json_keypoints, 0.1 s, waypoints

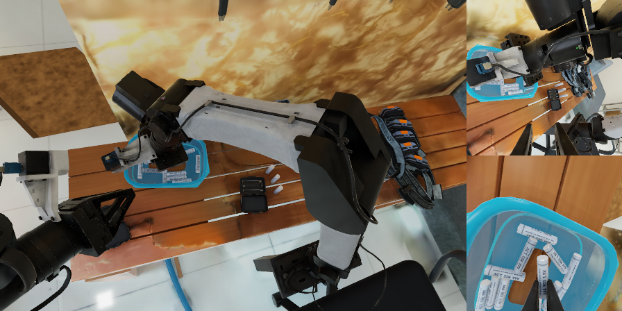R 333 -27 42, 12 20 -97, 98 15 15, 9. L 217 39 192, 47 -76 -45, -33 -63 70, 24. Camera 89 -30 615, 32 -26 -91, -32 -93 16
{"right": {"points": [318.5, -51.0, 158.4, 318.7, -29.5, 39.4, 347.4, -25.0, 43.9]}, "left": {"points": [159.9, 130.2, 246.1, 209.1, 25.4, 207.5, 223.9, 53.1, 176.3]}}

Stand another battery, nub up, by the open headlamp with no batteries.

{"right": {"points": [309.6, -64.6, 207.2, 313.8, -28.8, 92.0, 338.4, -25.8, 96.6]}, "left": {"points": [160.6, 129.6, 247.6, 209.5, 24.6, 208.9, 224.6, 53.2, 177.1]}}
